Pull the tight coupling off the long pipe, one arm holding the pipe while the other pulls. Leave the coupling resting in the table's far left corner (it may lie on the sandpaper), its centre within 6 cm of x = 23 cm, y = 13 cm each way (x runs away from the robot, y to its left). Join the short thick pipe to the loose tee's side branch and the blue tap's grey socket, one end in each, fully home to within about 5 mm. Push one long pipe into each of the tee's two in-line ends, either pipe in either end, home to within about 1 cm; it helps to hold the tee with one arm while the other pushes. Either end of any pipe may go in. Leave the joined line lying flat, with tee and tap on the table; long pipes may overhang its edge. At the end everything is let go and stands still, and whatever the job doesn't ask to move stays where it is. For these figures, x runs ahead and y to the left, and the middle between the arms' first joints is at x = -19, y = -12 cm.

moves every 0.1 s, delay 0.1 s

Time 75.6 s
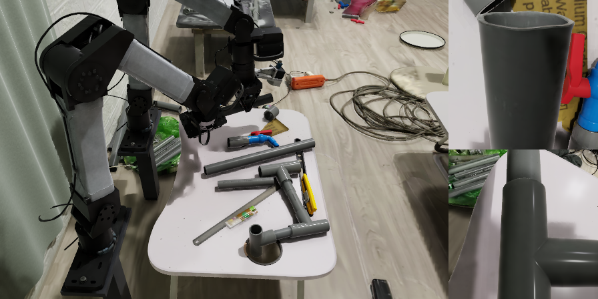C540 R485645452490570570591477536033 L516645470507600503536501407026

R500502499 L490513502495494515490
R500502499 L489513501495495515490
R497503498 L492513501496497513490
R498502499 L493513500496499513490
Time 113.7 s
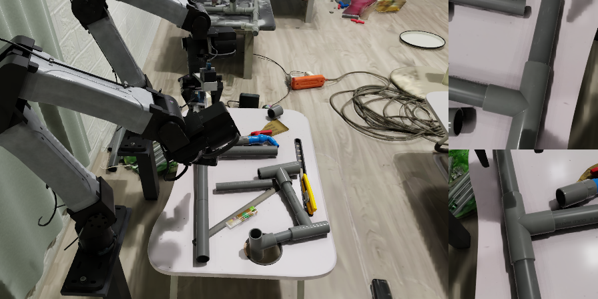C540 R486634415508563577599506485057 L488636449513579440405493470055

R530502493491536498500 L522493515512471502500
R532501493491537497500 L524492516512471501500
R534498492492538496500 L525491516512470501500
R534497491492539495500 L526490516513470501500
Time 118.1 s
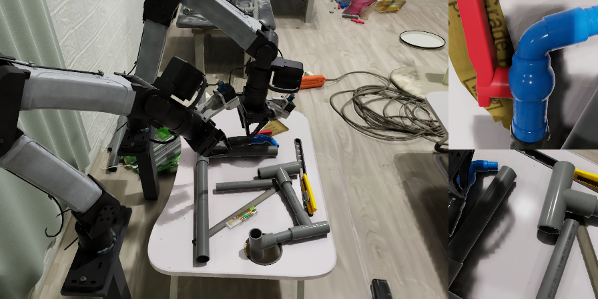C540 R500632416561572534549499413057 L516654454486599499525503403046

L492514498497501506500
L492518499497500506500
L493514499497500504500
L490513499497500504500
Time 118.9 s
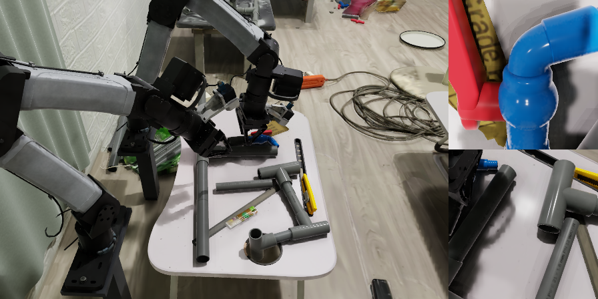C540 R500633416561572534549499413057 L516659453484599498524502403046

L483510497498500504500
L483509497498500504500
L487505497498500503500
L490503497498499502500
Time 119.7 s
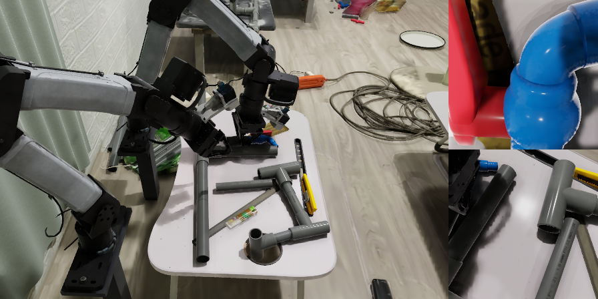C540 R500633416561572534549499413057 L513662454482598498524502403046

L492499498
L495498498
L497498499
L499498499
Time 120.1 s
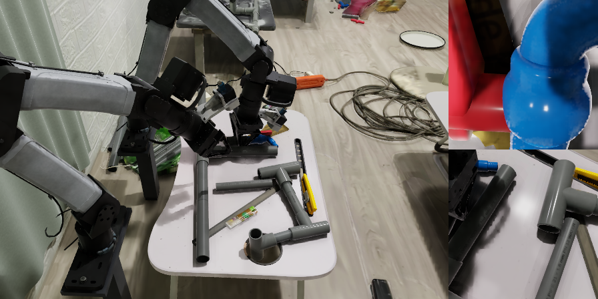C540 R500633416561572534549499413057 L511663453481598496525501403046

L499498500
hold
hold
hold
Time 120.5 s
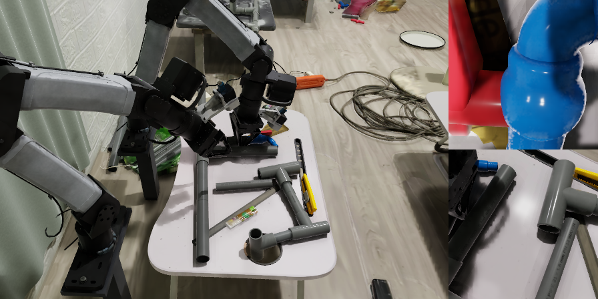C540 R500633416561572534549499413057 L511662453481598496525501403046

hold
hold
hold
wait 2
L500500500500500500460
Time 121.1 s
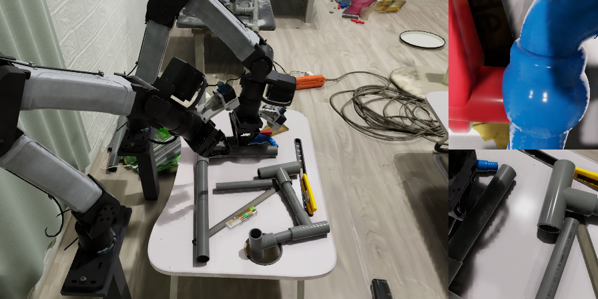C540 R500633416561572534549499413057 L511662453481598496525501403046

L500500500500500500460
L500500500500501500467
L500500500500500500467
L500500500500500500467
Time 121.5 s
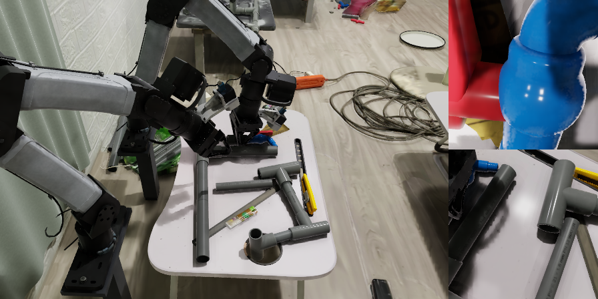C540 R500633416561572534549499413057 L511662453481598496525501403033

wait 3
R506506512500506499500 L500488500
R513513523500513498500 L501475500
R514511523500514497500 L502473500
R522503526503519493500 L512471498500502495490
R530493530506523489500 L517474496501503493490
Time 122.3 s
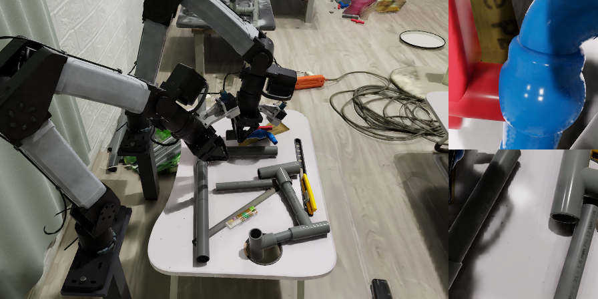C540 R500642420559576526544496410057 L511657453481598496525501403033

R528490528506520489500 L515480496501503494490
R526495527505521490500 L527484494502504489490
R526498526505524490500 L537487493502506485490
R523497524504520491500 L537490494503505485490
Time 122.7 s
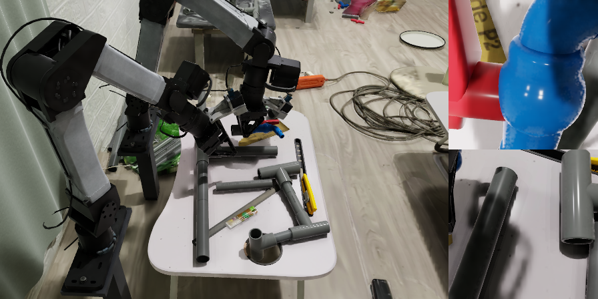C540 R506645429567572516527496404057 L515651451486599496522499403033

R522502521503519492500 L545491493503506482490
R521504517503518492500 L550493492503507479490
R519503516502515493500 L547494493503506481490
R516510512501511495500 L552494492503507479490
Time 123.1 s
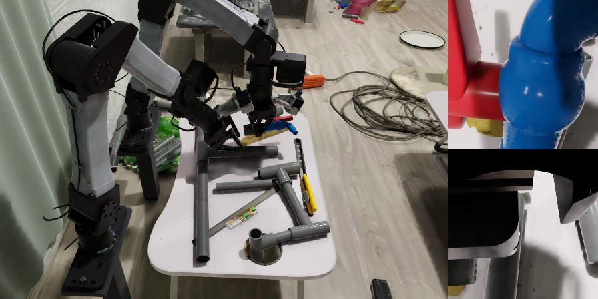C540 R512649437573568506510498401057 L524649449500600499517499402033

R513517509500506497500 L556493488502508478490
R509519507498503499500 L552494487502508480490
R504525505497500501500 L555493485501508479490
R502524503496499502500 L555491485501508478490
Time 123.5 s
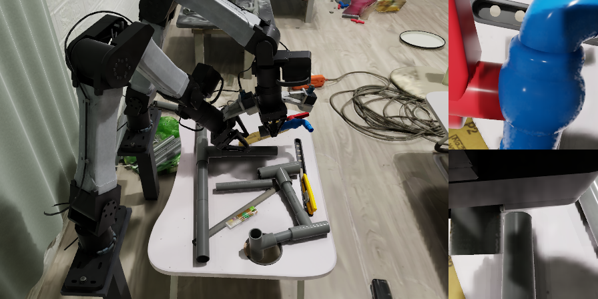C540 R516654440576565501502499400057 L535647446518598501510499401033

R504515504 L553494488502507479490
R504514504 L541502493503505485490
R503515503 L529507496502503489490
R502512502 L522506498502502492490
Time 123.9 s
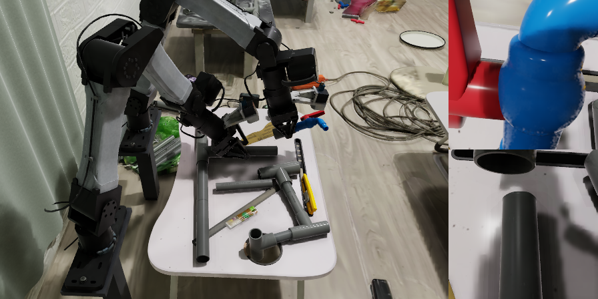C540 R517659441576565501502499400057 L543647444529596500505499400033

R501509500 L517508500502501493490
R500504499 L513513500502501495490
R499505498497499500460 L511512500502501496490
R499506497497500501460 L512509500501501496490
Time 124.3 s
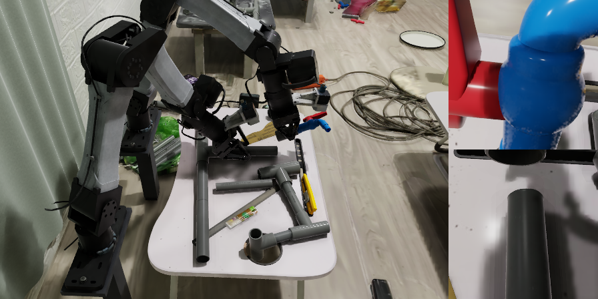C540 R517660442576565502502501400038 L544648443531595501505499400033

R499506497497500501462 L514506499501501496490
R499506497497500501473 L513506500501501496490
R498506497497500501473 L512506500501501496490
R499506497497500501473 L512506500501501496490
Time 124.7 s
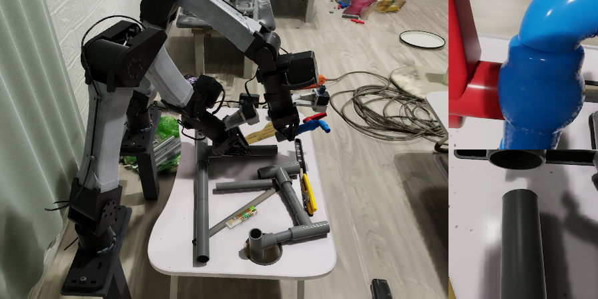C540 R517660442576564502502500400027 L545648443532595501505499400033

R499506497 L510506500501501497490
R499506497 L507505501
R497503497498500498490 L504502501
R496500497498500496490 L503499501
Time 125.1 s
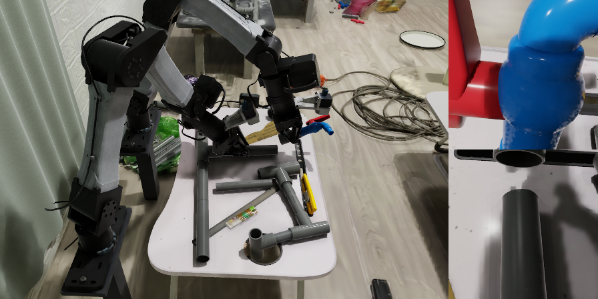C540 R518660442577564502502500400027 L547650443534594501504500400033

R496498496498500493490
R495496496498500492490
R494494496498501491490
R493494496498501490490
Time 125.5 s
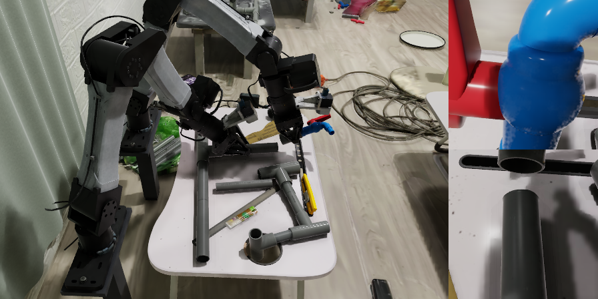C540 R518658442580559502503499400027 L547650443535594501503500400033

R493497495498501493490
R494500496499500496490
R494503496
R494504496
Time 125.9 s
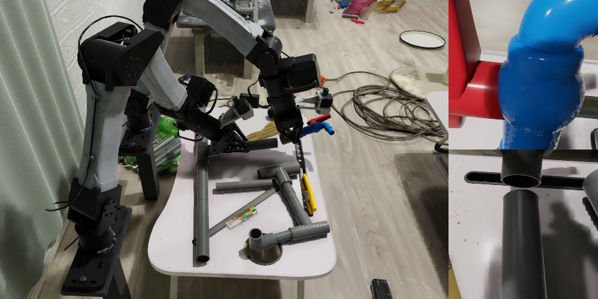C540 R518656442585553502502499400027 L547650443535594501503500400033

R494505496
R494505495
R495505495
R494505495
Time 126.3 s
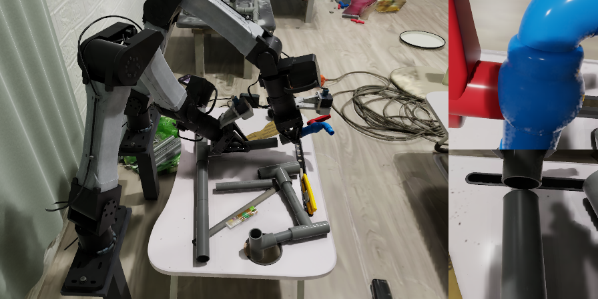C540 R518656443585553502503499400027 L547650443535594501503500400033

R494505495
R494505495
R494505495
R494505495
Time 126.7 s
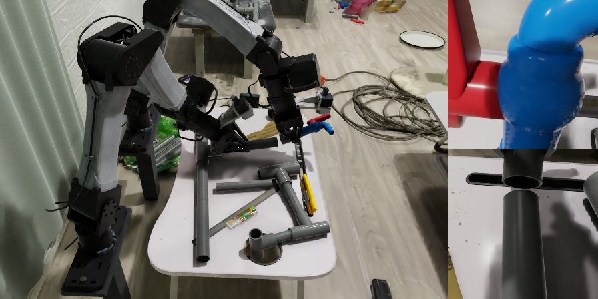C540 R518656443585553502503499400027 L547650443535594501503500400033

R495505495
R494505495 L501495503500493498490
R494505495 L503489506500486496490
R494505495 L500491506500487496490
R494505495 L497493503500491496490
R495505495 L492495500500496497490
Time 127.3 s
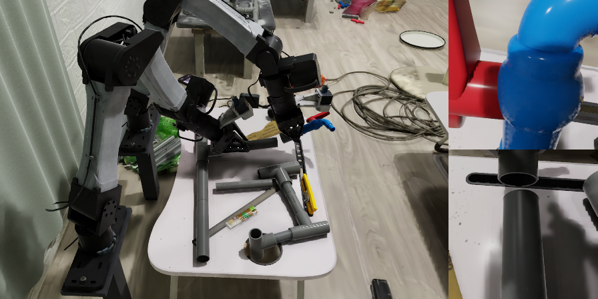C540 R518656443585553502503499400027 L548649445536593505512500401033

R494505495 L489497499500498497490
R494505495 L486498499499498498490
R494505495 L487496500499498497490
R495505495 L488498499499498498490
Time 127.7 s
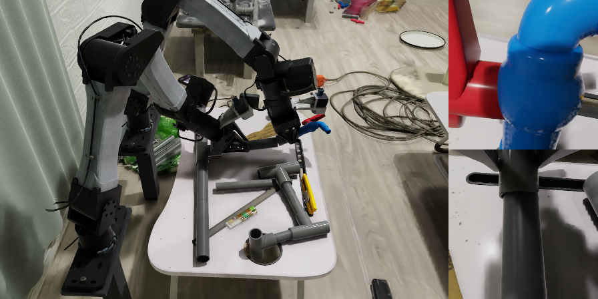C540 R518656443585553502503499400027 L545651444535594505513501401033

R494505495 L487501499499498500490
R494505495 L489502499
R495505495 L489501498
R495505495 L489502502
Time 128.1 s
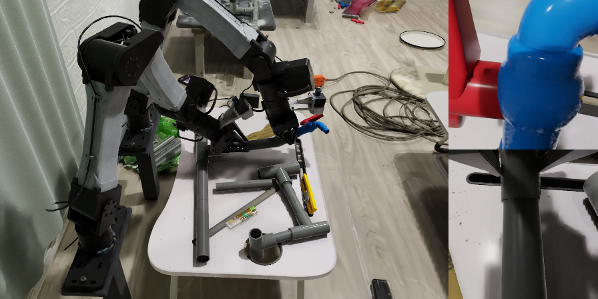C540 R518656443585553502503499400027 L544652444536593505515500401033

R494505495 L489502505
R494505495 L490503505
R494505495 L490504504
R495505495 L490505499
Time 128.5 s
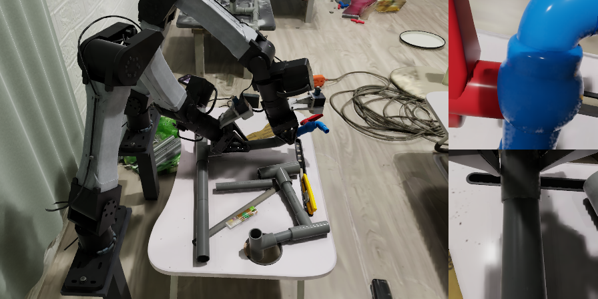C540 R518656443585553502503499400027 L544652444537593505515500401033

R495505495 L490506496
R495505495 L491507497
R495505495 L492507499
R494505495 L491508501
R494505495 L491509504
R495505495 L492510504
R495505495 L492511503
R494504495 L492512500
R494504495 L492514499
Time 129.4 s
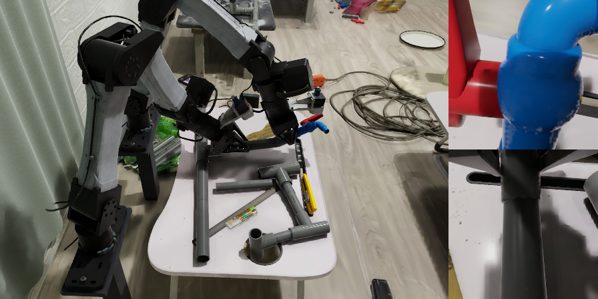C540 R518656443585553502503499400027 L544652444537593505515500401033

R495504495 L492514500
R494504495 L492514500
R494504495 L492514501
R494504495 L492513501
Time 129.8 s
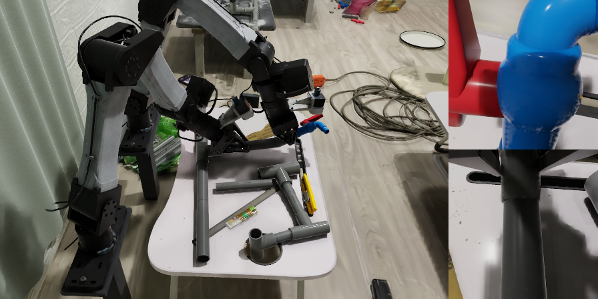C540 R518656443585553502503499400027 L545652444537593505515500401033

R494504495 L492513501
R494504495 L492513501
R494503495 L492512501500500503490
R494503495 L492510501500500504490
R494502495 L491510500500500504490
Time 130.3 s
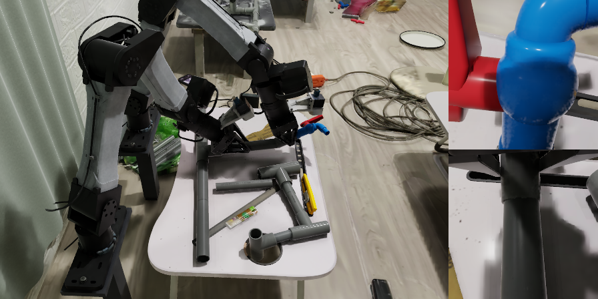C540 R518657443584554503504500400027 L545653445538592506515500401033

R494502495 L491510500500500504490
R494502495 L492509501500500504490
R494502495498502499490 L492508501500500504490
R494502494498502499490 L492508501500500504490
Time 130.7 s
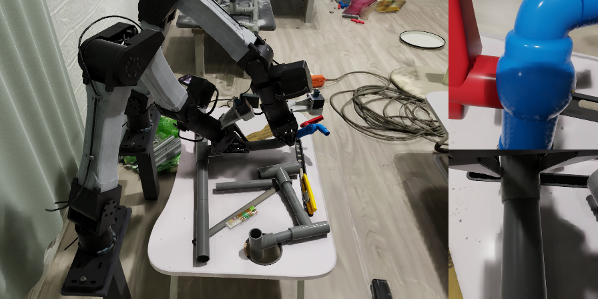C540 R518657443584554503504500400027 L545653445539592506515500401033

R494502495498502499490 L491508501500500504490
R494502495498502499490 L492508501500500504490
R494502495498502498490 L492507501500500504490
R494501495498502498490 L491507501500500505490
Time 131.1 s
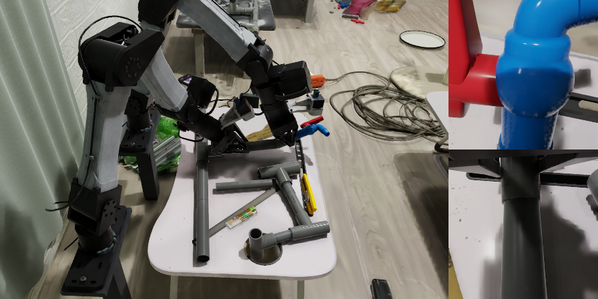C540 R518657443584555503504500400027 L545654445539592506515499401033

R494501495498502498490 L491507501500500505490
R494501495498502498490 L491507501500500505490
R494501495498502498490 L492506500500500504490
R494501495498502498490 L493506500500500504490
R494502494498502498490 L493506501500500504490
R494501495498502498490 L493506501500500504490
R494501495498502498490 L493506501500500504490
R494501495498502498490 L493506500500501504490
R494501495498502498490 L493506500500501504490
R494501495498502498490 L493506500500501504490
R494501495498502498490 L493506500500501504490
R494501495498502498490 L493506500500501504490
R494501495498502498490 L489507500500501510490
R494501495498502498490 L486509500500501516490
R494501495498502498490 L484510499500501520490
R494501495498502498490 L483511499499501521490
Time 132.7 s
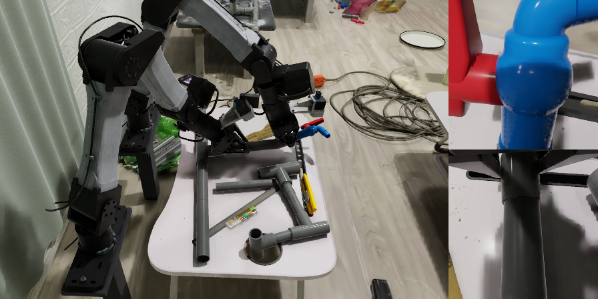C540 R518657443584555503504500400027 L545654445534594506515500401033

R494501495498502498490 L481510499499501522490
R494501495498502498490 L480509500499501522490
R494501495498502498490 L479509500499501523490
R494501495498502498490 L478508500499501523490
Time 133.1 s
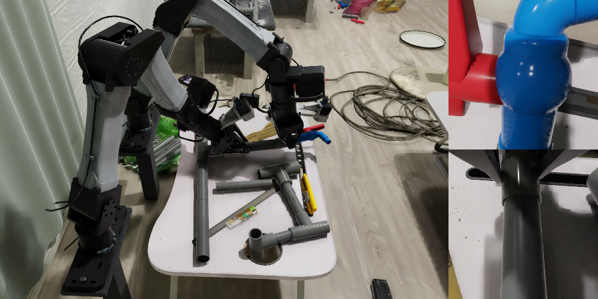C540 R518657443584555503504500400027 L545656445519598505516502401033

R494501495498502498490 L479506500499501522490
R494501495498502498490 L479505500499502521490
R495501495498502498490 L479504500499502519490
R495501495498502498490 L478503501499502517490
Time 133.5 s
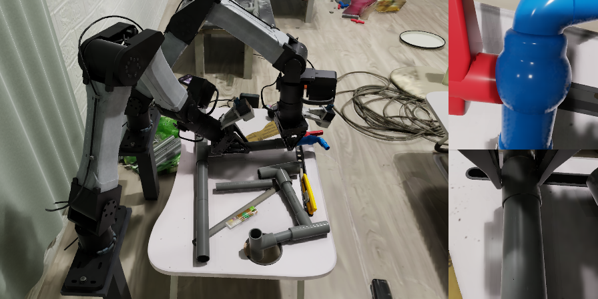C540 R518657443584555503504500400027 L544657445504600503516503401033

R494501495498502498490 L480502501500501516490
R494501495498502498490 L481501501500501516490
R494501495498502498490 L482501502500502514490
R494501495498502498490 L483501501500502510490
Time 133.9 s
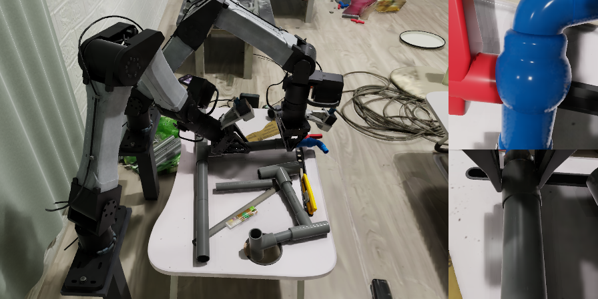C540 R518657443584555503504500400027 L543658444495600502516503401033

R495501495498502498490 L484500501501503507490
R495501495498502498490 L485500501501505505490
R494501495498502498490 L484500501501504502490
R495501495498502498490 L483499501501504499490
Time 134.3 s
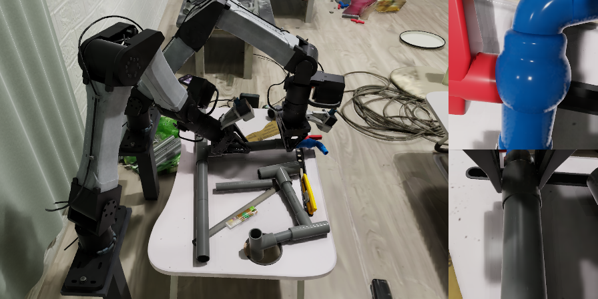C540 R517657443583555503504500400027 L543658445495600502515503401033

R495500495498502497490 L482498500501501499490
R497499494498503497490 L480497499501499500490
R497499494498503496490 L477497499501497505490
R497499494498503496490 L474497499501496509490
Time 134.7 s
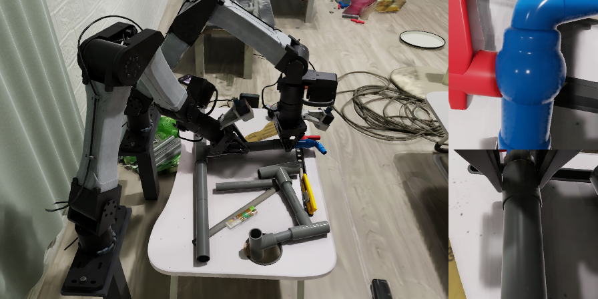C540 R517658443583556504505500400027 L543659445502600501515501401033

R497499494498503496490 L472497499501497512490
R497499494498503496490 L471497499501499513490
R497499494498503496490 L470497499501501514490
R497499494498503496490 L469497499502503515490
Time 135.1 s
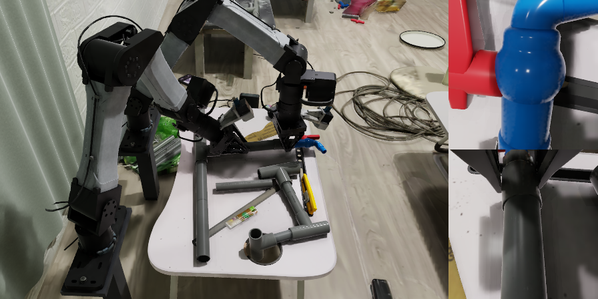C540 R517658443583556504505500400027 L543659445503600501517501401033

R498499494498503497490 L469497498502505513490
R498499494498503497490 L469498498502507510490
R498499494498503497490 L469498498502506507490
R498499494498503497490 L468498498502505504490
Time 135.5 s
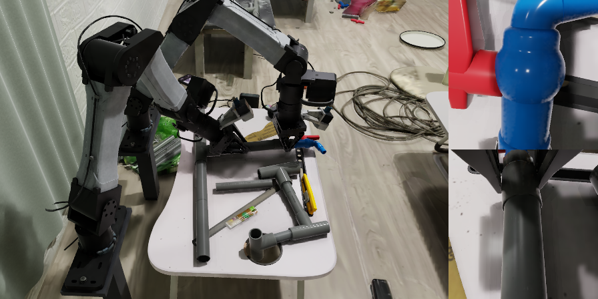C540 R517658443583556504505500400027 L542659445503600502517501401033

R498499494498503496490 L468498498502502505490
R499499494498503496490 L467498498502500506490
R500498493498503496490 L466498498502498511490
R500498493498503496490 L465498498501497515490
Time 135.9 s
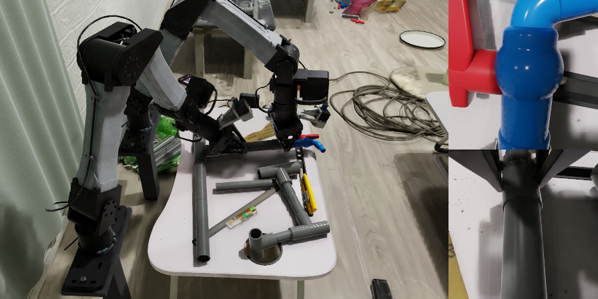C540 R516658443582557504505499400027 L542659445510600502516500401033

R500498493498503496490 L465498498501498518490
R500498493499503496490 L466497497501499521490
R500499493499503496490 L468497497501501517490
R500499493499503496490 L471496497502503513490
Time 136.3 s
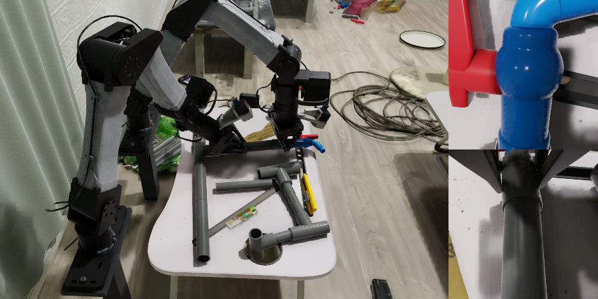C540 R516658443582557504505499400027 L542659445506600502517501402033

R500498494499503496490 L471496497501503511490
R500498494499503496490 L471496497501503511490
R500498493499503496490 L471496497501503511490
R500499493499503496490 L471496497501503511490
R500498494499503496490 L471496497501503511490
R500498493499503496490 L471496497501503511490
R500498494499503496490 L471496497501503511490
R500499493499503496490 L471496497501503511490
R500498494499503496490 L471496497501503511490
R500498494499503496490 L471496497501503511490
R500498494499503496490 L471496497501503511490
R500498493499503496490 L471496497501503511490
R500498493499503496490 L471496497501503511490
R500499493499503496490 L500500500500500500490
R500499493499503496490
R500498494499503496490
R500498493499503496490
R500498493499503496490
R500499494499503496490 L500500500
R500498494499503496490
R500498493499503496490
R500499493499503496490
R500499493499503496490
R500498494499503496490
R500498493499503496490
R500498493499503496490
R500498494499503496490
R500499494499503496490
R500499493499503496490
R500498494499503496490
R500498493499503496490
R500499494499503496490
R500498494499503496490
R500498493499503496490
R500498493499503496490 L497497499501504506490
R500498494499503496490 L494494499502508513490
R500498494499503496490 L497493498502507508490
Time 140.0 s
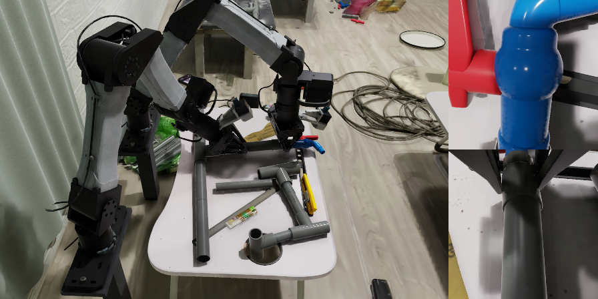C540 R516658443582557504505499400027 L542659445502600503516502401033

R500498494499503496490 L500493499501505499490
R500498494498503496490 L498492500500501494490
R499498494498503496490 L496493500500498493490
R500498494498503496490 L492493500500495497490
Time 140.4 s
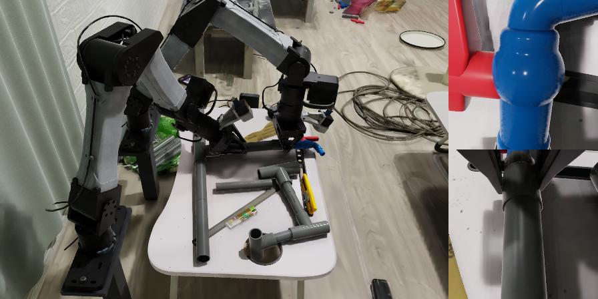C540 R516658443582557504505500400027 L542659445499600502514503401033

R499498494498503496490 L489494500500493501490
R499498494498503496490 L486495500501494506490
R500498494499503496490 L484495500500495509490
R500498494498503496490 L484495500501499509490
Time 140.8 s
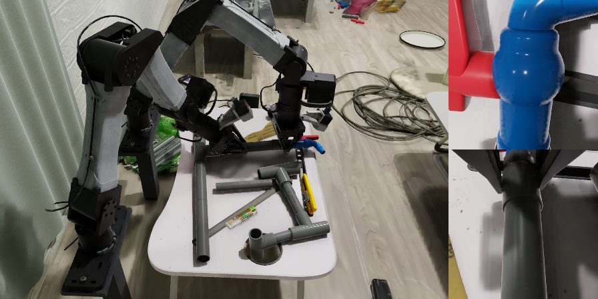C540 R516658443582557504505500400027 L542659445501600502515502401033

R500498494498503496490 L483495499501502509490
R500498494498503496490 L483495499501504505490
R500498494498503496490 L483495499501506503490
R500498494499503496490 L482495499501505500490
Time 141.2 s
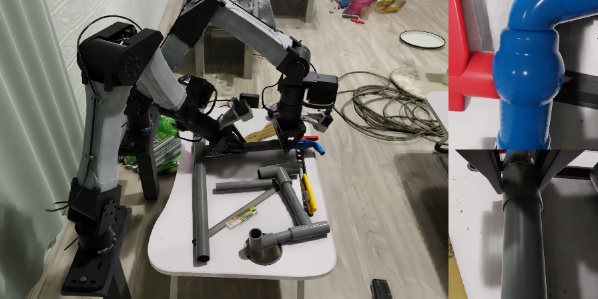C540 R516658443582557504505500400027 L542659445499600503515503401033

R500498494499503496490 L481495499501504497490
R500498494498503496490 L478496499501501498490
R500498494498503496490 L475497499502497500490
R500498494499503496490 L471498499502495505490
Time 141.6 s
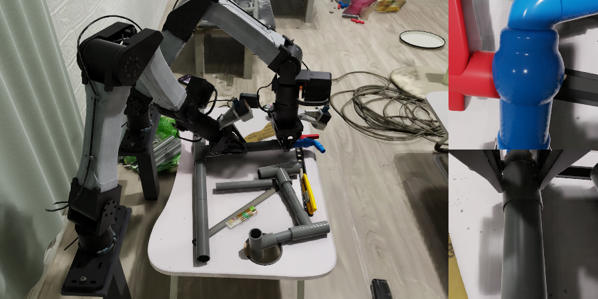C540 R516658443582557504505500400027 L542659445507600502514501401033

R500498494499503496490 L468498499501493510490
R500498494499503496490 L467498499501495515490
R500498494499503496490 L467498499501496518490
R500498494499503496490 L468497499501499518490
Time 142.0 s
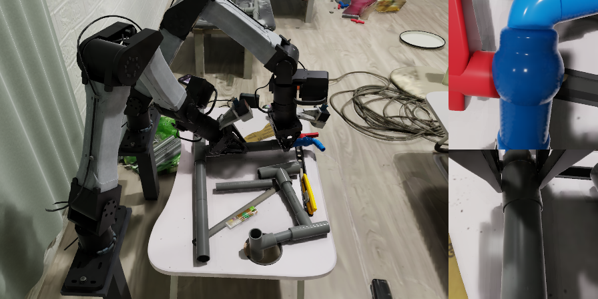C540 R516658443582557504505499400027 L541659445508600502516501401033

R500498494499503496490 L469497499501502517490
R500498494499503496490 L471497499501504513490
R500498494499503496490 L473497499501506509490
R500498494498503496490 L474497499501505505490
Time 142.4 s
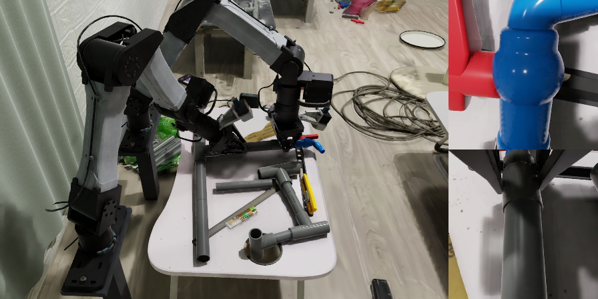C540 R516658443582557504505499400027 L541659445504600503515503401033

R500498494498503496490 L474497499501504502490
R500498494499503496490 L473497499501501503490
R500498494499503496490 L471498499501498504490
R500498494499503496490 L473498499501498509490
